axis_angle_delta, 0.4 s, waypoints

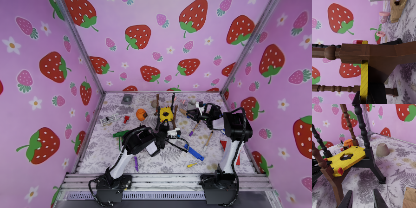R 424 -178 118, 34 94 -8, 90 -35 -25, 27. L 367 -15 98, 97 -25 0, 0 0 -100, 8. Camera -124 55 882, 64 0 -77, 0 -100 -1

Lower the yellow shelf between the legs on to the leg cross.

right rotation: -0.08 0.79 -0.61 0.1; gripper: 2.7
left position: 0.0 0.6 0.0; rotation: 0.00 -0.08 -1.00 3.9; gripper: 0.0
